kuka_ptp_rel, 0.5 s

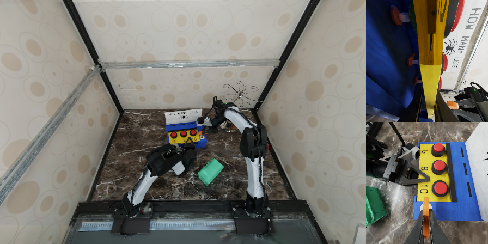R joints 15 127 115 -71 -39 -82, 411 -85 139, -9 63 -77, 99 15 0, 9. L joints -53 132 52 72 -49 -95, 394 2 75, 100 -5 -8, 8 -3 100, 20. Camera -135 40 883, 65 1 -76, 0 -100 -1

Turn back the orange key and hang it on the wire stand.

R: PTP_REL {A1 -0.46, A2 -4.05, A3 -5.10, A4 4.68, A5 -0.86, A6 5.58}
R: GRIP(0.0)
L: GRIP(19.6)
